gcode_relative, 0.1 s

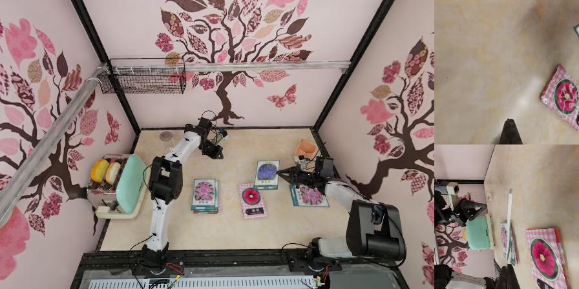R 326 -212 139, 47 80 -37, -14 -34 -93, 2. L 441 48 112, 6 -58 -81, -69 -61 39, 0. Camera -129 73 881, 65 -1 -76, -2 -100 -1

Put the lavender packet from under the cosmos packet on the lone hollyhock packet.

T1 G91 G1 X-7.8 Y10.5 Z-3.1 A-0.5 B-0.3 C2.6 S0.0
T2 G91 G1 X-0.4 Y-0.6 Z0.5 A0.0 B0.0 C0.0 S0.4
